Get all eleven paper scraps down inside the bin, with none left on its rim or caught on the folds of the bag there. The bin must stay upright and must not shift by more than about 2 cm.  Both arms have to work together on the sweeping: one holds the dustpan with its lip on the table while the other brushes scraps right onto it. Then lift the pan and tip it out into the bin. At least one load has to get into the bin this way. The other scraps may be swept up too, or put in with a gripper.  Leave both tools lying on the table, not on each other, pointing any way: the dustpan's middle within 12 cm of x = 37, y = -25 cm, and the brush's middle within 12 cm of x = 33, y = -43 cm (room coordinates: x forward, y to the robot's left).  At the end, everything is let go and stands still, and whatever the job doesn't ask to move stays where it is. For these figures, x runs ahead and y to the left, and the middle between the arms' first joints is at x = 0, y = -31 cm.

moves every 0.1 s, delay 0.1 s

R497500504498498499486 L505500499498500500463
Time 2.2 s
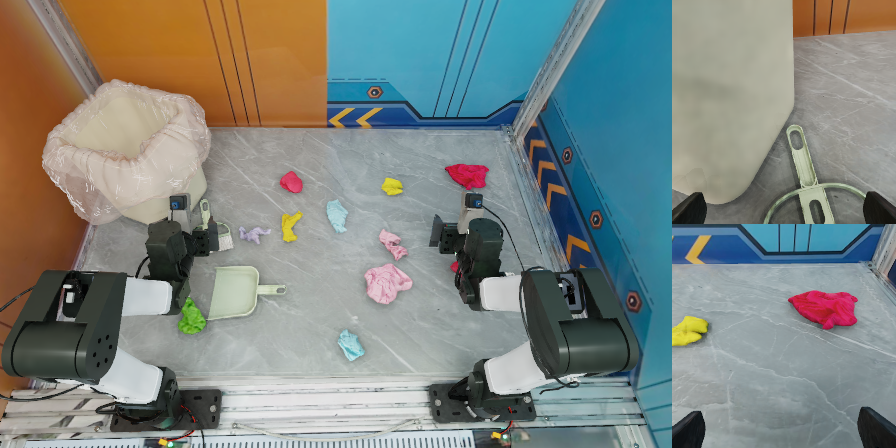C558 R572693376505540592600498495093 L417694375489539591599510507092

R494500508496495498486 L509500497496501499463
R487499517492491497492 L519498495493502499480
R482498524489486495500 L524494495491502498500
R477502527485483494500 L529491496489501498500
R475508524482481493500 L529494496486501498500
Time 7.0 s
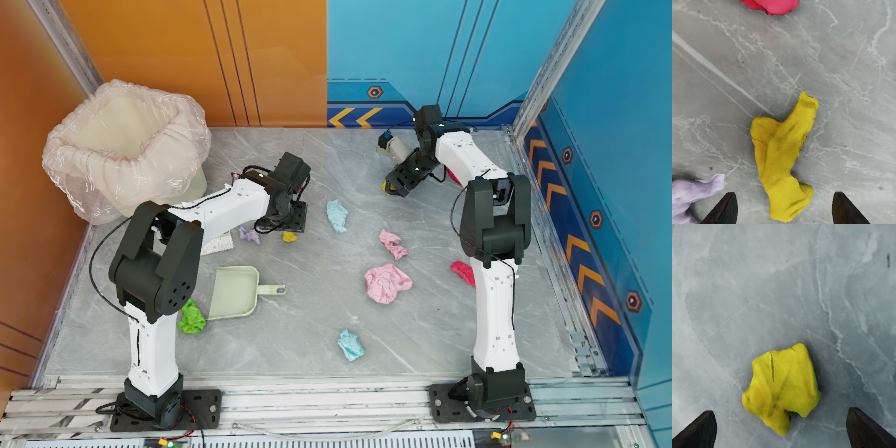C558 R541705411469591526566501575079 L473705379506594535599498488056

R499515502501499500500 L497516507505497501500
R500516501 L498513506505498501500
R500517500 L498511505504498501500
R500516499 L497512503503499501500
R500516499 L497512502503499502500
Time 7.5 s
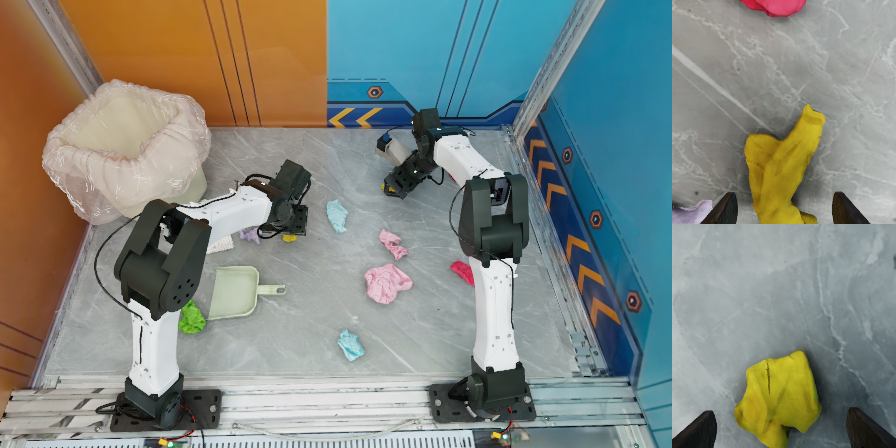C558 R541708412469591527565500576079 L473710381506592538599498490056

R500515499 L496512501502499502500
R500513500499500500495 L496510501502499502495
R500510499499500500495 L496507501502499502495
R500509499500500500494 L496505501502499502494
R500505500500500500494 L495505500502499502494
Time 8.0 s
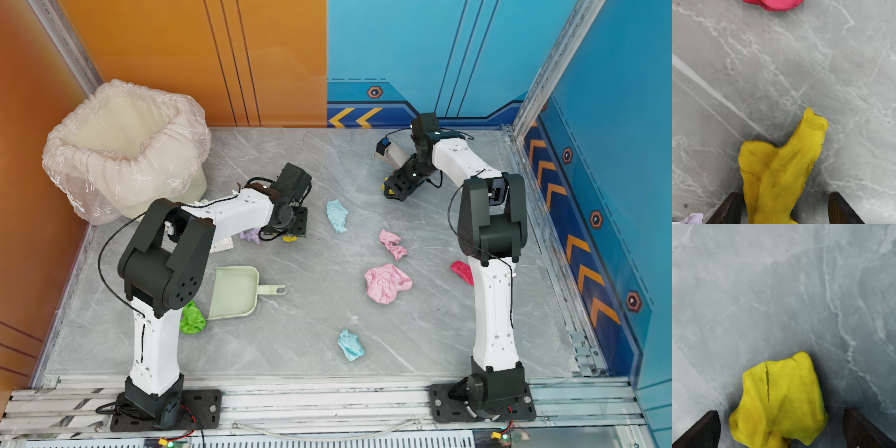C558 R541711412469591526565501576074 L473712381506592539600498490051

R500505500500500500494 L495505500502499502494
R500505499500500500494 L495505500502499502494
R500505499500500500494 L496503500502499502494
R500505499500500500494 L497503499500500501494
R500503499500500500494 L497503498499500500494
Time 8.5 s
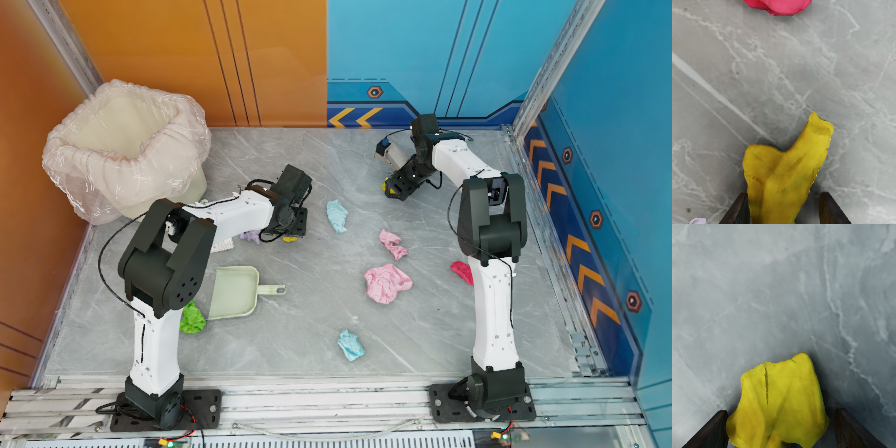C558 R541712412469591526565500576063 L473712382504591541600499491040

R500502500500500500494 L498503497499500500494
R501502500500500499494 L500503497498501500494
R501502499500500499494 L500503496498501500494
R501502499499500499494 L500503495498501500494
R502502499499500499494 L500503496498501500494
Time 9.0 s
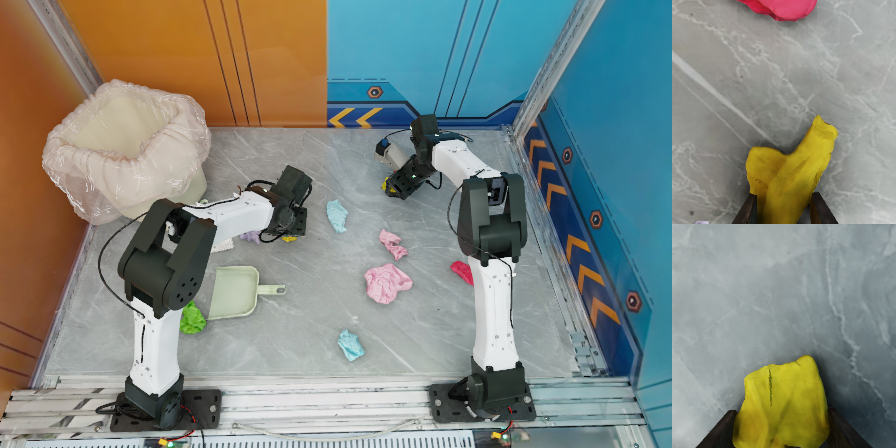C558 R541712412468591527565501576052 L472712382504591542600500491030

R502502499499500499494 L500503496498501500495
R502502499499500499494 L499503496498501500495
R502502499499501499495 L500503496498501500507
R502501499499501499495 L500503496
R502502499499501499507 L500503496
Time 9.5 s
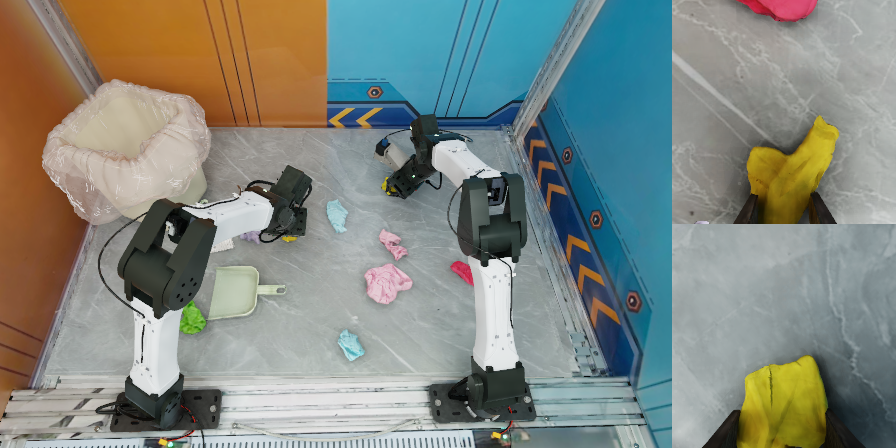C558 R540712412468591527565501576048 L472712382504590542600500492029

R502495499 L500492496
R502488499 L500481496
R501476498 L495459497
R499464499 L490437500500500500500
R493459499501502501500 L486425506504499499500
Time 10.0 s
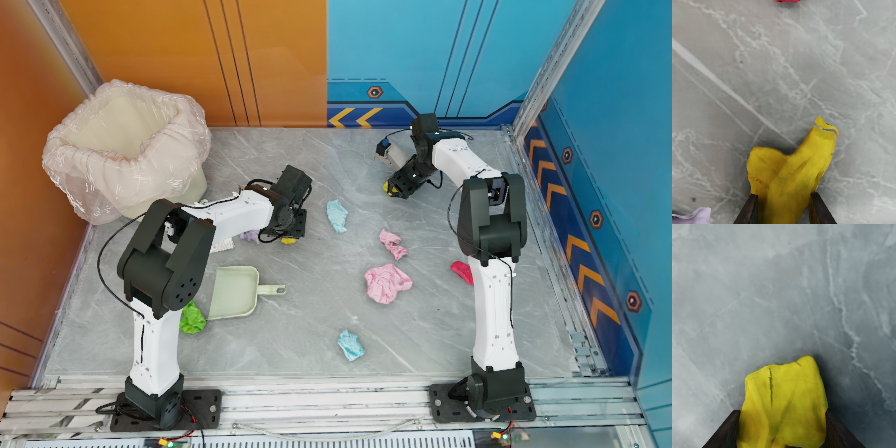C558 R541711411470592525565501576048 L472712380503593537600501491029

R487459497502503501500 L483419515509498498500
R482459494502505502500 L480423516510498499500
R483460495503505502500 L484441513508499500500
R482456497505507503500 L483444512508499500500
R481454498506509503500 L481442512508499500500
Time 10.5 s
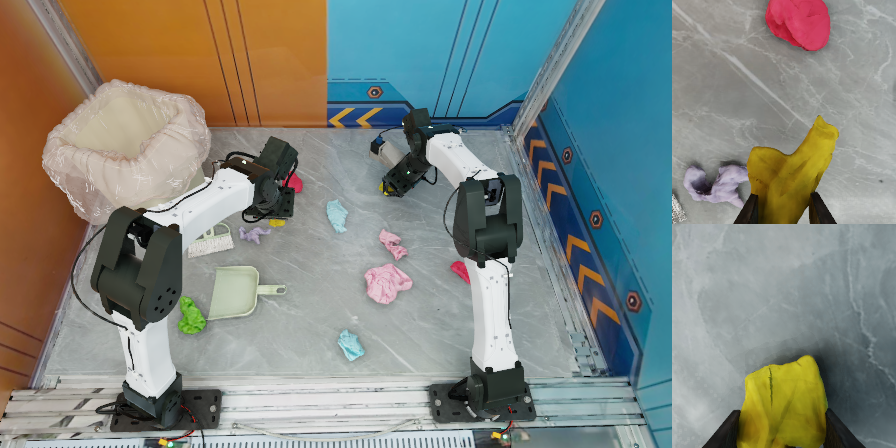C558 R538707408473594521567503574048 L466693381503592538600500493029

R479455497506510503500 L478433514510499500500
R482461497505508503500 L482436515511499499500
R481466495505509504500 L481435513512499499500
R482469494504510504500 L479437511511499500500
R479468493505511503500 L475434512511499500500
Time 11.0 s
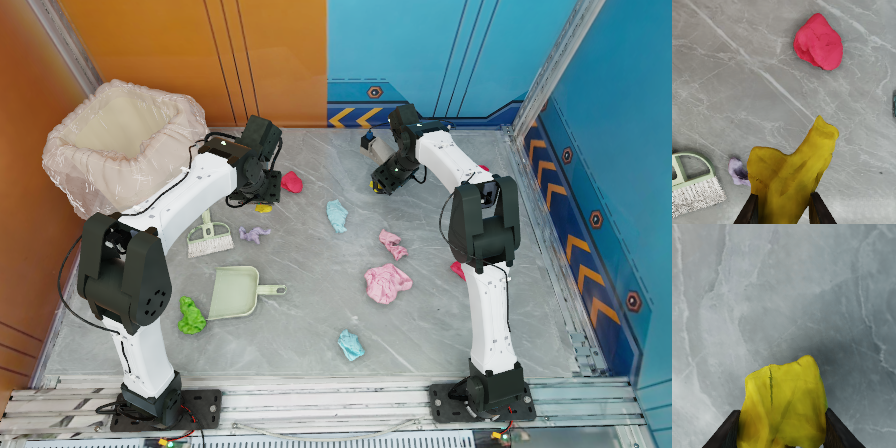C558 R531702405475594523572502569048 L459681383501592540600501495029

R480466498506509504500 L479439512511499500500
R478465498507510504500 L478438510512499500500
R479466499507511505500 L477438509512499500500
R478467497507512504500 L473434510512499500500
R481468500508510505500 L476439510512499500500
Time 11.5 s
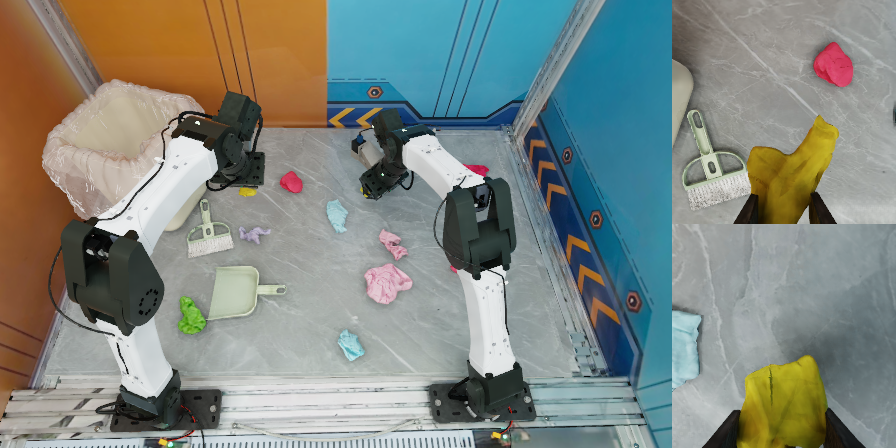C558 R524701401479595524578501563048 L452669386500590543600502497029

R479468499508510505500 L474439508512499500500
R479468499508511505500 L473441506512499500500
R477468499508511505500 L469437508512499500500
R479468500508509505500 L474443507512499500500
R478468499508510506500 L472446507512499501500
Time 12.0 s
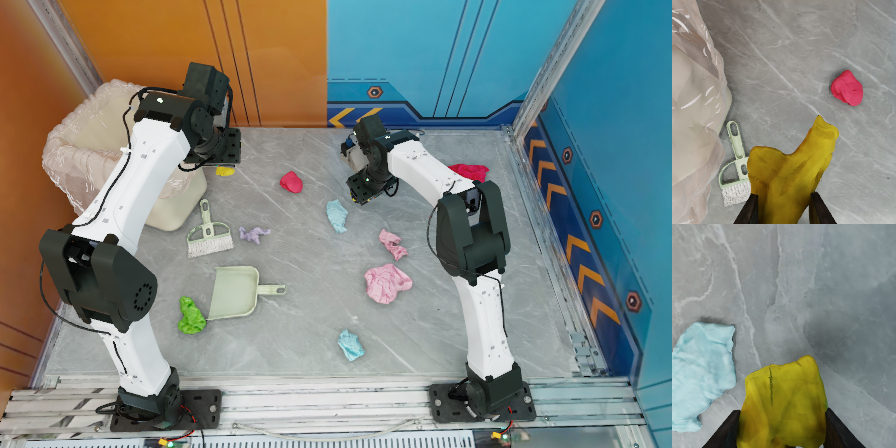C558 R517701397483595526583500556048 L442655389498587549600502500029

R479469498508511506500 L471452507510499501500
R477469497508512506500 L465450509511499501500
R480468499508510506500 L471457510510499501500
R478468499508510506500 L470468511508499502500
R478469498508512506500 L468474513507500502500
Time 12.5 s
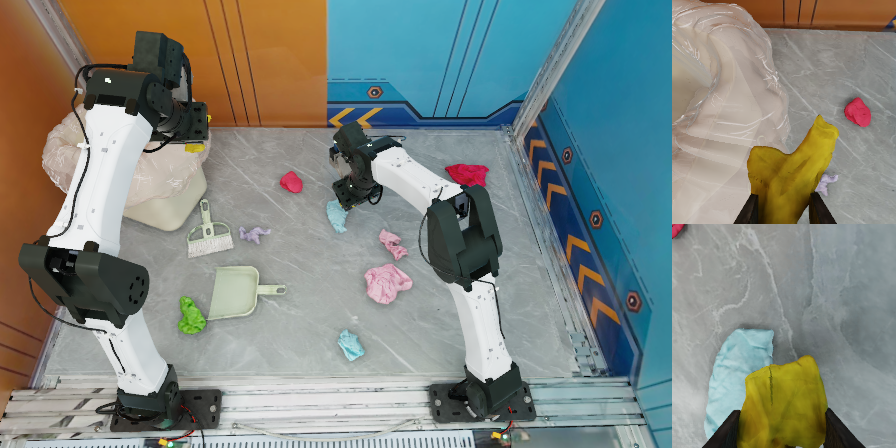C558 R510701393485595527587499549048 L431641391497583556600501504029

R476469497508513506500 L462473515507500502500
R472470495508513506500 L456472516509499502500
R472470494508513506500 L456473516509499502500
R473471495507513507500 L458477515509500502500
R474472496507514507500 L458481517509500502500
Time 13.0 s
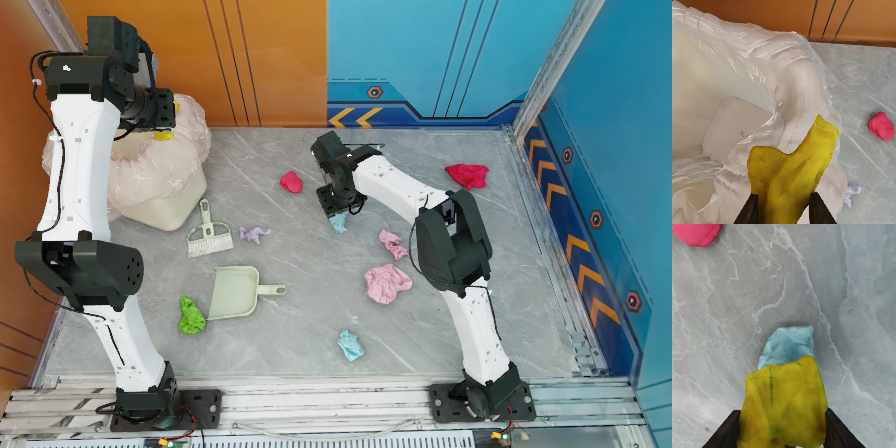C558 R501701388490595530592497539048 L415637396495582557600501508029

R474474496507514507500 L458485517508500502500
R475477496507514506500 L459485518509500502500
R475482494506514505500 L460491519508499502500
R475486493505514505500 L462499517506499502500
R476491494504514505500 L465500518506499502500
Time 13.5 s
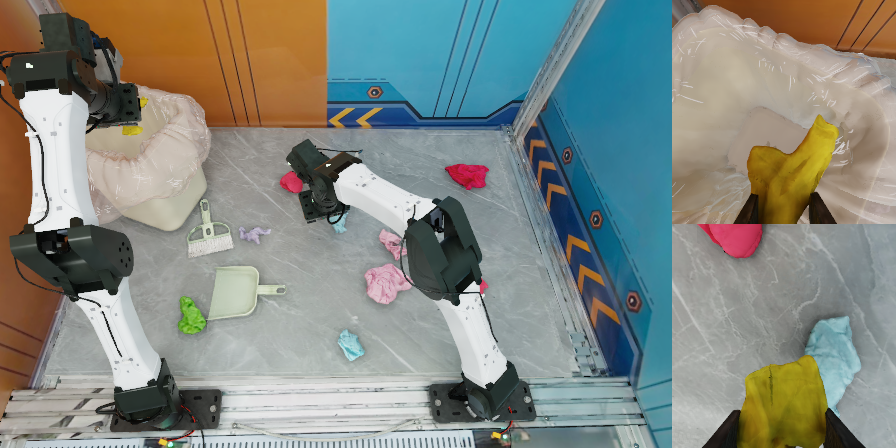C558 R491698383491593535596498528048 L398640401493582557599500512029

R476499492503514504500 L475503514505497502500
R476502492503515504500 L484501510505496502500
R480500494504513504500 L492497507506497502500
R484500497504511504500 L494486506509497502500
R488499500504510504500 L494474508512498503500
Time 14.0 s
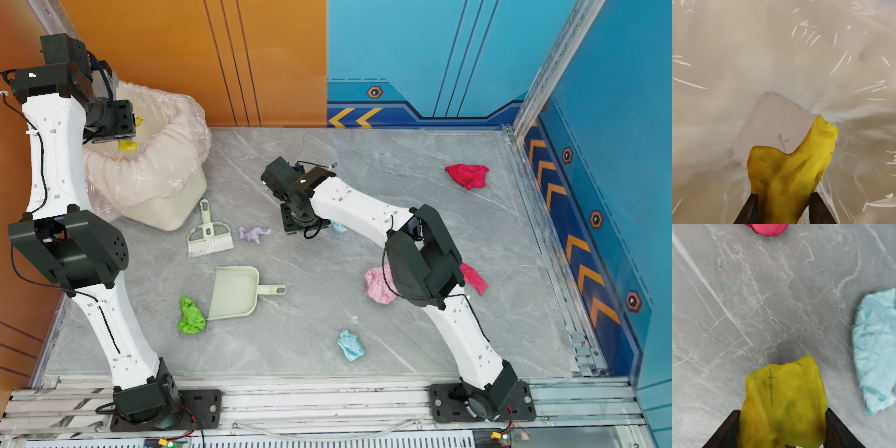C558 R483702377496593536598498517048 L391654402494587548599498515029

R490499503504509504500 L494465507514498504500
R490499504504508504500 L495461507515498505500
R489495505505506505500 L495463505514498504500
R489494506505505505500 L495463505514498504540
R490493508505504505500 L495462506513498504540
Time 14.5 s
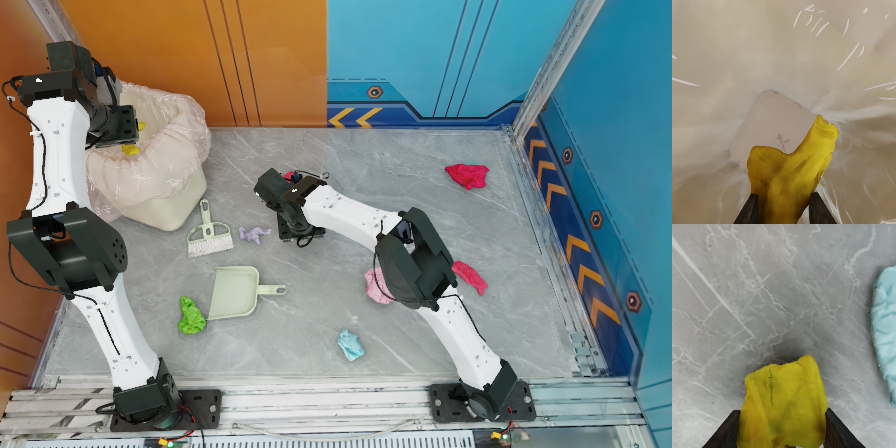C558 R481707375499593536599497511048 L391657402494587548599498515037

R492496508505503505500 L495462505513498504540
R493498508505503505500 L495461505513498504525
R493496507505503505500 L495462504512498504516
R494494506504503504500 L496467503510498503500
R494492506504502504500 L496474503508499503500
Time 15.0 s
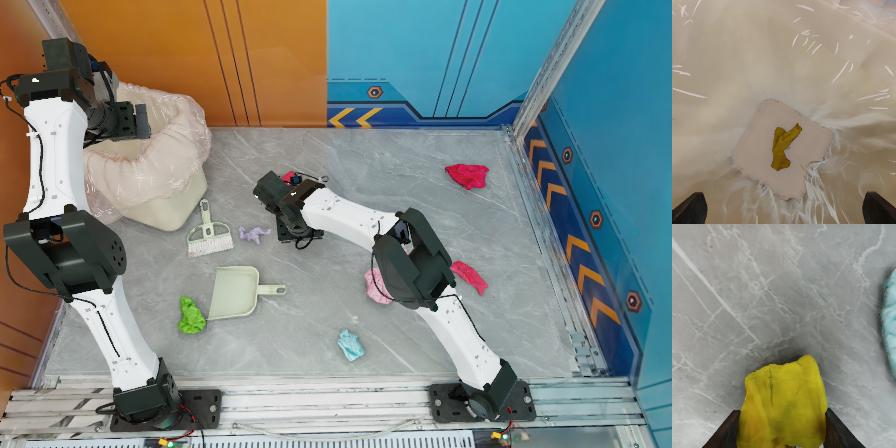C558 R481709376499593537599498510048 L391652403493584553599498515092

R494492506504502504500 L496486503505499502500
R495492506504502504500 L496496502
R495492505503502503500 L497502502
R496492504503502503500 L497504501
R497493503502502502500 L498504501
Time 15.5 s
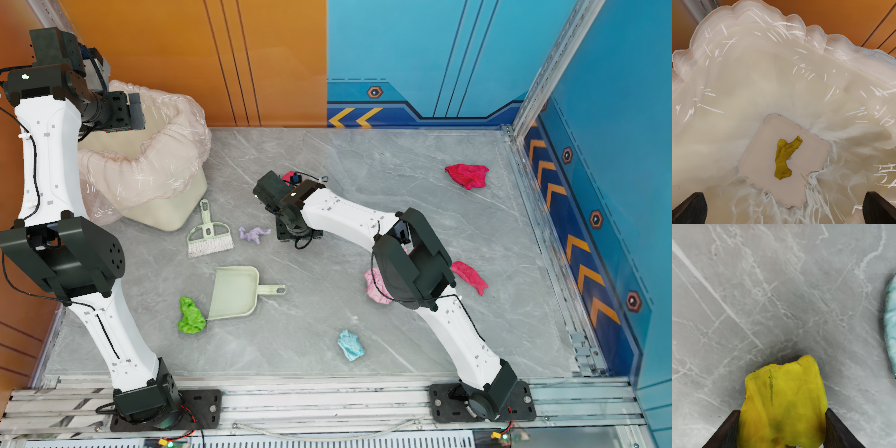C558 R480708377498592539600499509048 L390646404491581559599499516092

R497493503 L499505501
R498494502 L499505501
R498494501 L500505501
R498494501 L500505501
R498494501 L500505501
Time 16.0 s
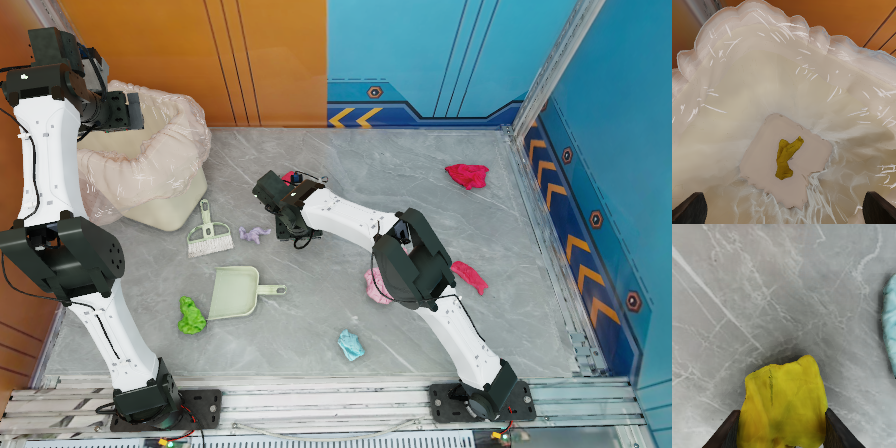C558 R480708377498592539600499507048 L390646403490580559599500517092

R498495501 L500504501
R499496501 L500504501
R500498500 L500504501
L500504501
L500504501
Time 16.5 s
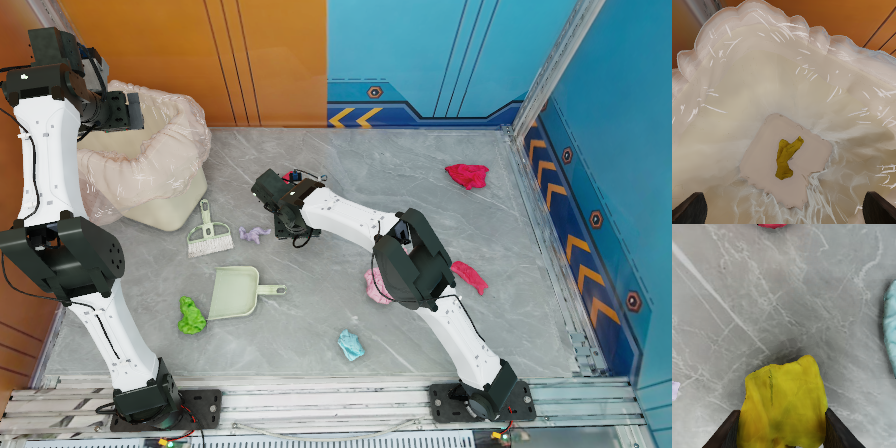C558 R479707378497591540600501507048 L390646403490580559599500517092

L500504501
L500503501
hold
hold
hold
hold
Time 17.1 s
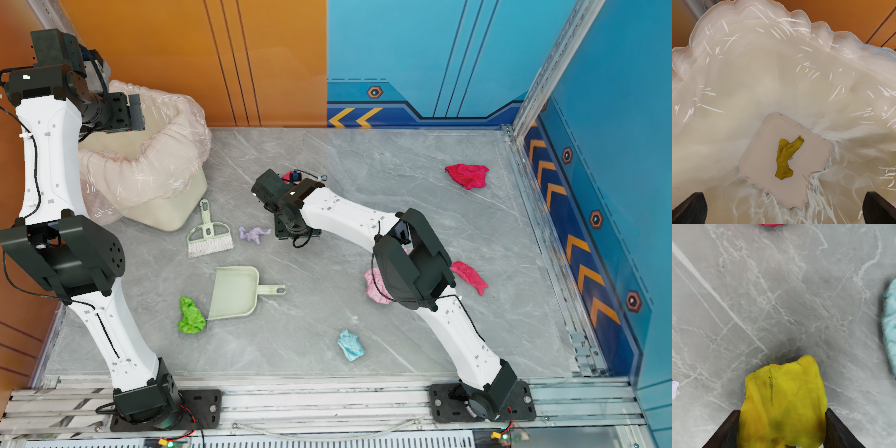C558 R479707377497592540600500507048 L390647404491581558599500517092

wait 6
R500505500500499500490 L503493499501500500500
R500510500 L505487499
R500513500 L517479497502500501500
R500517499 L528477494
R501515499 L525488493
R500514499 L532491492497500501500
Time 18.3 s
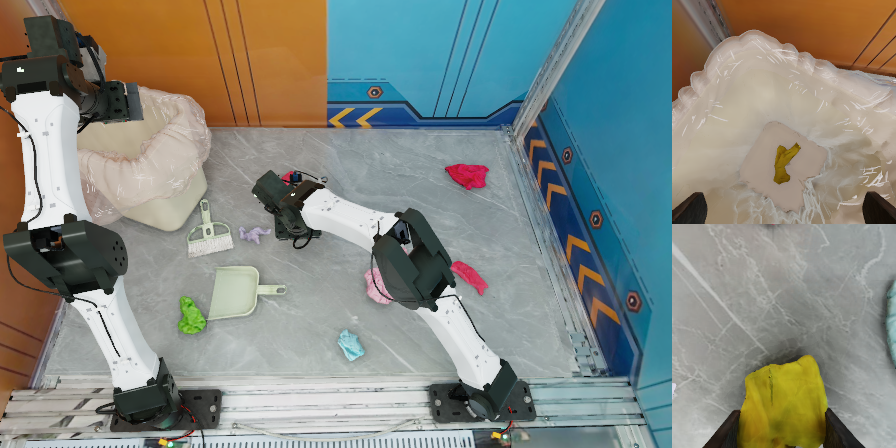C558 R479708377497591540600501507048 L393639404490577562599500516092

R500513499 L534498490496500501500
R501512499499499500525 L539500489495499501491
R502512498499499500525 L544497488496500501491
R502511498499499499517 L546494487497500501495
R501509498 L543494487
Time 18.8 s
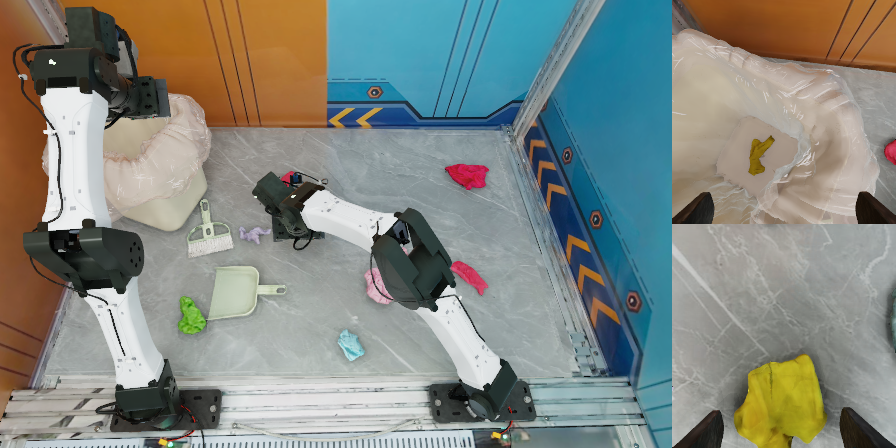C558 R479709378496591541600501507071 L409636403492579561599501512084

R500496499 L541496487498498502500
R500485499 L541499487498498502500
R506472497 L537499487498498502500
R511459496 L533500488499498502500
R514454495 L525501490499497502500
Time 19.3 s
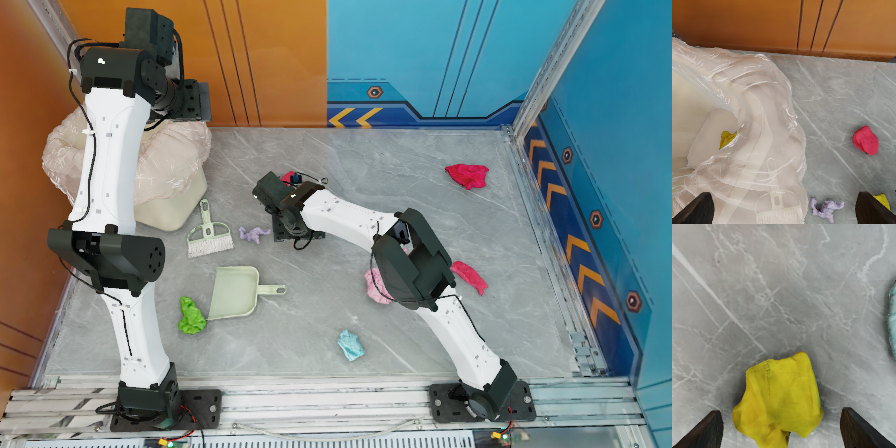C558 R480708377497592540600500508072 L428636401493580559600502509083

R523454492500498501500 L524505492498497502500
R533460490499497501500 L524508493498498502500
R539471489498497500500 L524511493497498502500
R542481489498497500500 L524518496496499502500
R541487488498496500500 L523522499496498502500
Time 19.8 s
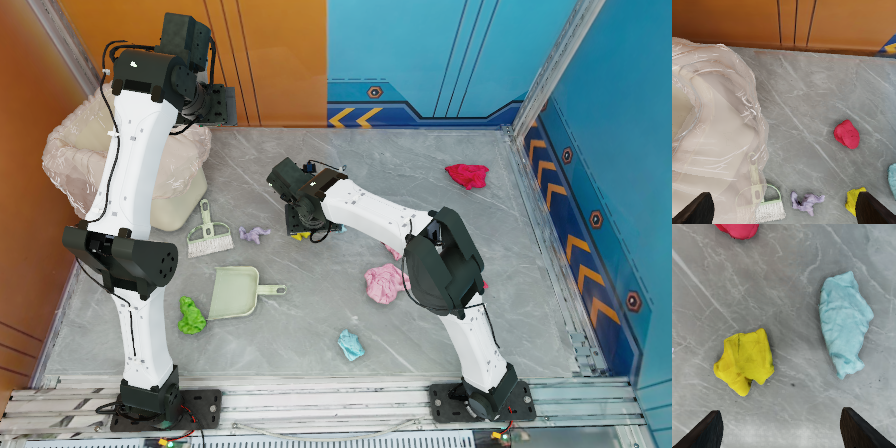C558 R490695373496592540600500510072 L439637399493580559600502509083

R537490488498495501500 L521525501496498502500
R535489490500495502500 L520527504496499502500
R535488492501495503500 L520528506497499502500
R535490491501495503500 L519528507497499502500
R536491491501495503500 L519530508497499501500
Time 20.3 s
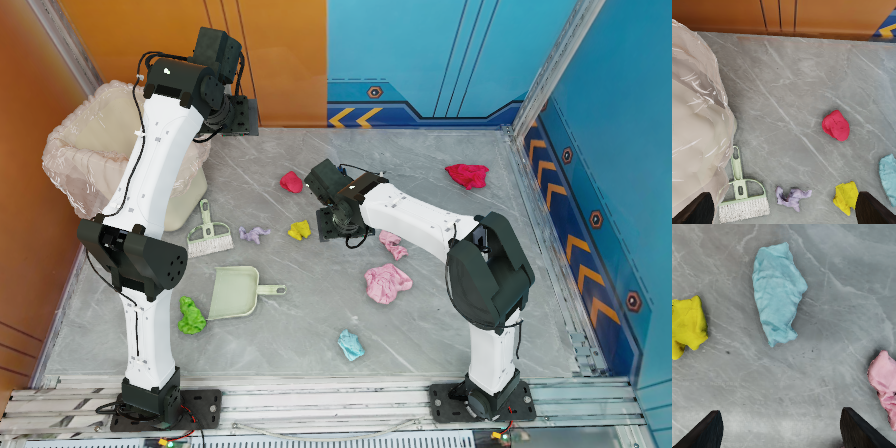C558 R507692368497593537599498513072 L447645399493583555600503508083

R536492491501494503500 L518531508497499501500
R534494490500494503500 L517531507497499501500
R535495490500494503500 L517532507497500501500
R535496489501494503500 L517532507497500501500
R535497488501494502500 L517532506497500501500
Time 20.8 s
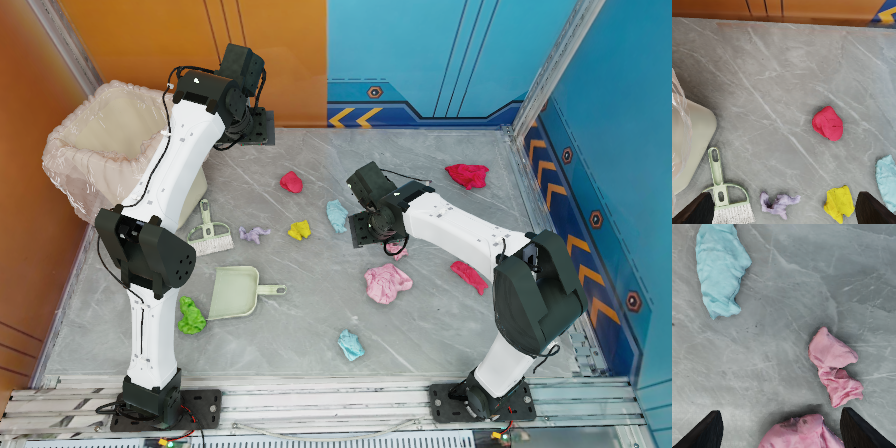C558 R523691363495593537599499517072 L454655402494585552600503507083

R535497488501493502500 L517533506497500501500
R534496489501493502500 L517534506497501501500
R534498489500493502500 L516533505497501500500
R534499487500493502500 L516534505497501500500
R535501486500493502500 L517535505496501500500
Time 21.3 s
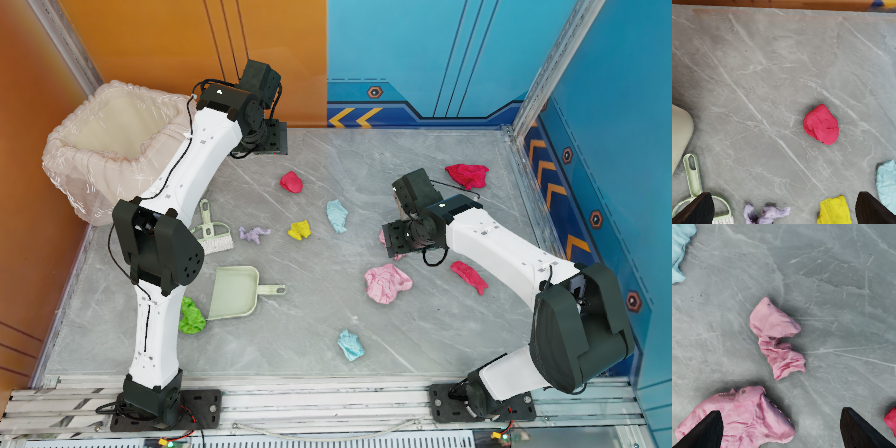C558 R539690358493593537598499520072 L458665404495587550600503506083

R534502485500493502500 L517535504496501499500
R534502486501493502500 L518537503496501499500
R533503486501492502500 L518536502496501499500
R532504486501492502500 L517534502496501499500
R531506485501492502500 L518536502496502499500
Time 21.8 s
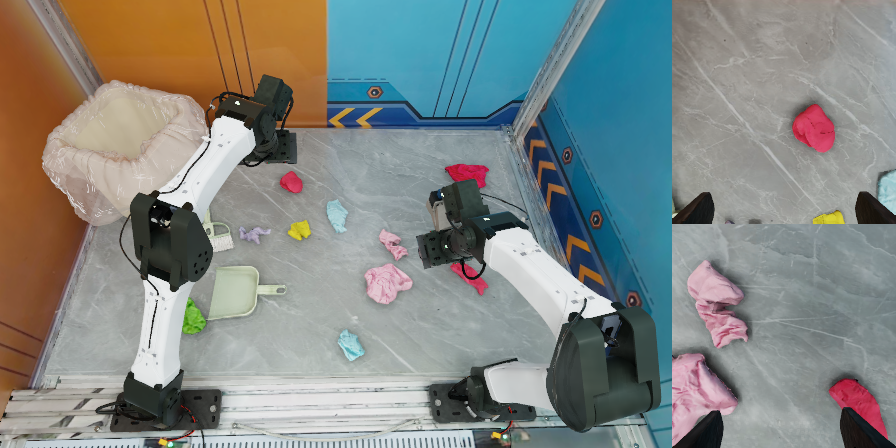C558 R557691352492592538598499522072 L463677407496588547600502505083

R531508485501491502500 L517537501496502499500
R530509485501491502500 L516536501496502499500
R526511487501491502500 L516535500496502499500
R520512489501491503500 L515533499496501500500
R515512491501491503500 L514530498496501500500
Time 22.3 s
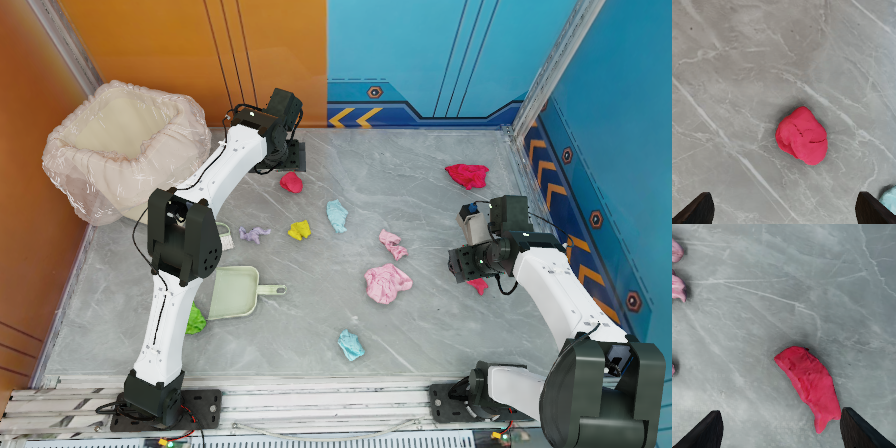C558 R573695346492592537597499525072 L468687410498590545600501503083

R511509494502492503500 L512526497497501500500
R507507496502493503500 L511522497
R502504498502494503500 L508515496
R500504498502495503500 L508516496497501500500
R500505498501496503500 L507519494496501500500
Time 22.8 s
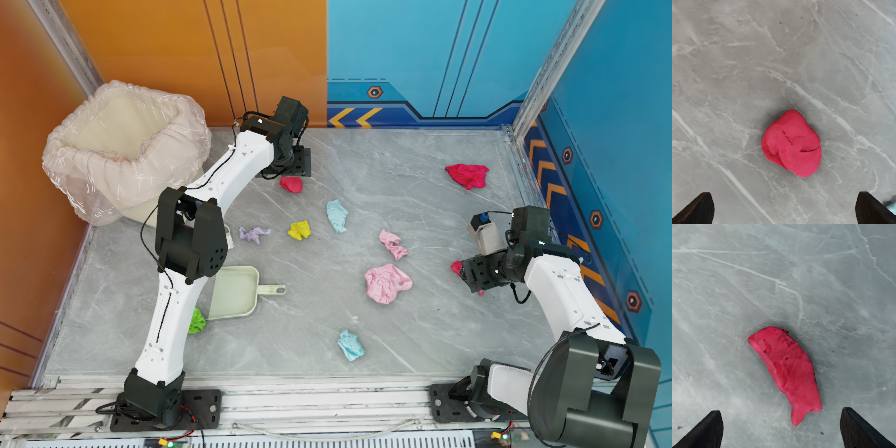C558 R579698343490592537596499529072 L470693411499590544600500503083

R501506497501497503500 L508521494496501500500
R502506498501498503500 L508518495497501500500
R502506497501498504500 L508517495
R502506497501498504500 L508518495497501501500
R499505498500498504500 L507518494496501501500
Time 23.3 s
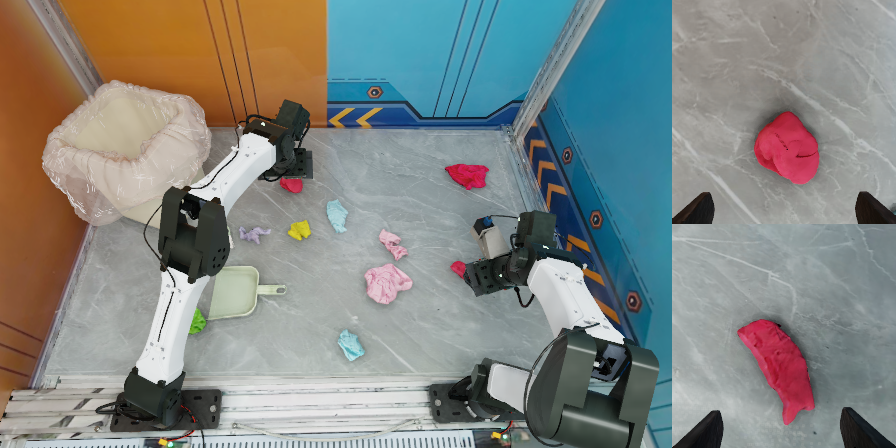C558 R581700342490592538595498530072 L472696412500590544600499502083

R496504499500497504500 L506516493496501501500
R495503500500497504500 L505511493497501501500
R495503500500498504500 L505505494
R495503499499499504500 L505504494
R495503499499499504500 L505504494
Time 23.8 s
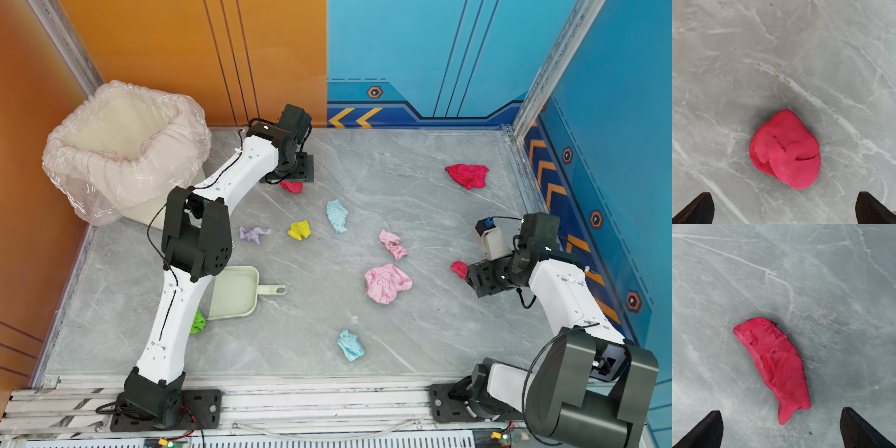C558 R582700342489592539595498532072 L472699411500591542600499502083

R496503499499499504500 L504504494
R497502499 L502504495
R498501499 L499504496
R498501499 L497504497
L497503498
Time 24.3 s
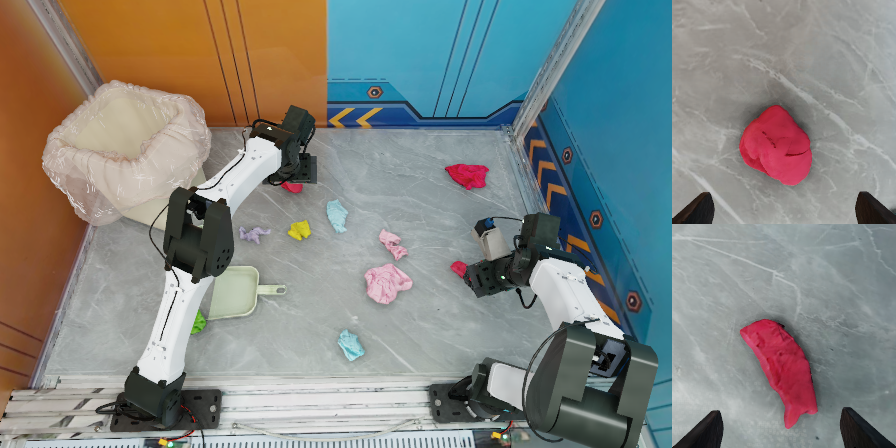C558 R581701342486591538595501533072 L474700410500591542600499501083

L498501499
hold
hold
hold
hold
hold
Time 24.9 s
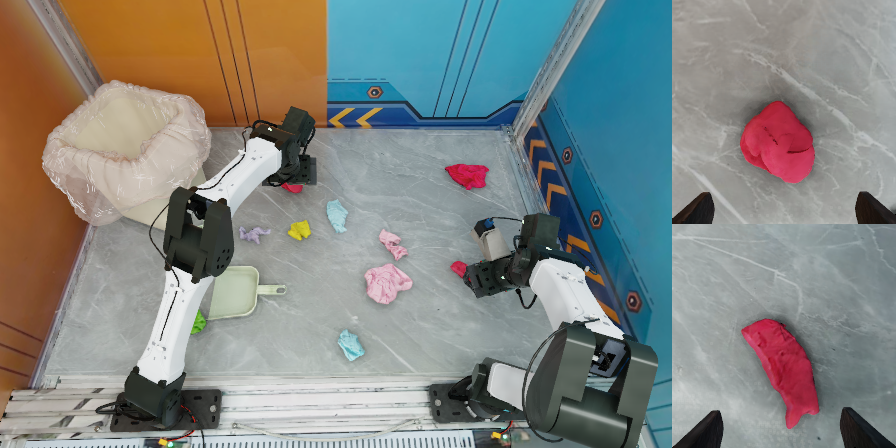C558 R580701342485591538595501533072 L474700410500591541600500501083

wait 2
R499501506500497499495 L499501506
R498501512500494499495 L498502511
R498510516500493499500 L498511514
R499513519503493498500 L496518514
R500513520505494498500 L494522513
